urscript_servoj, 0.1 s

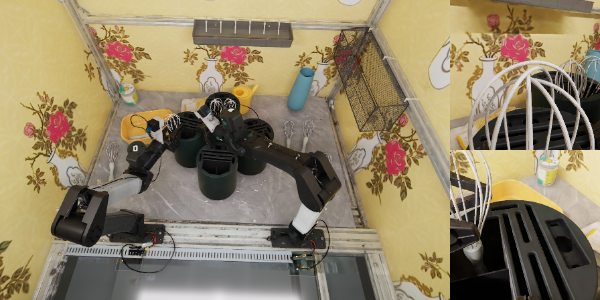R joints 43 97 70 4 -15 -8, 348 80 223, 47 80 -38, 87 -50 3, 1. L joints -15 70 19 57 15 -4, 343 170 242, 86 -49 11, -50 -86 4, 46. Camera -199 -27 941, 53 1 -85, 3 -100 1
servoj([0.7530, 1.6965, 1.2166, 0.0771, -0.2671, -0.1396]) # right
rq_move(253) # right
servoj([-0.2570, 1.2186, 0.3387, 1.0008, 0.2637, -0.0732]) # left
rq_move(124) # left

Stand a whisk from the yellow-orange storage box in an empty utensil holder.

servoj([0.7546, 1.7181, 1.2045, 0.0164, -0.2652, -0.1401]) # right
rq_move(251) # right
servoj([-0.2674, 1.2076, 0.3123, 1.0086, 0.2612, -0.0759]) # left
rq_move(64) # left
